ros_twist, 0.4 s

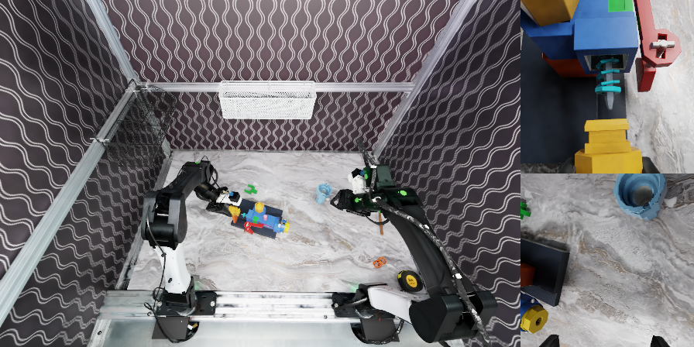R 284 -230 220, 42 32 -85, -6 -92 -38, 55. L 319 171 107, -19 -61 -77, -95 30 0, 36. Camera -104 45 890, 62 1 -79, 1 -100 0

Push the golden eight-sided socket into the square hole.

right_twist: {linear: {x: 0.000, y: 0.000, z: 0.000}, angular: {x: 0.00, y: 0.00, z: 0.00}}
right_gripper: {position: 0.056}
left_twist: {linear: {x: -0.001, y: 0.002, z: 0.001}, angular: {x: 0.00, y: 0.00, z: 0.00}}
left_gripper: {position: 0.000}
